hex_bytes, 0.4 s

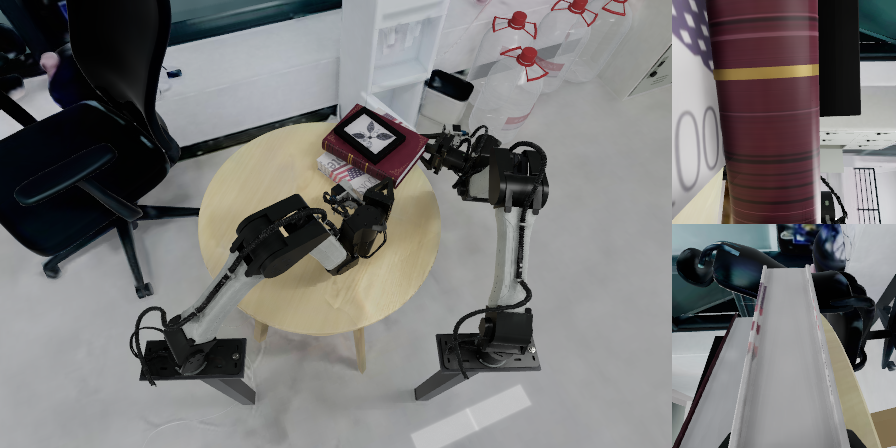R 241 870 743, -86 2 51, 0 100 -4, 40. L 143 822 571, 40 4 91, 2 -100 3, 20. Camera 899, 2 87 49, 100 -2 0

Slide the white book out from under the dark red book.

8068067FD80A80B801FFF8048138048078107FDFFF
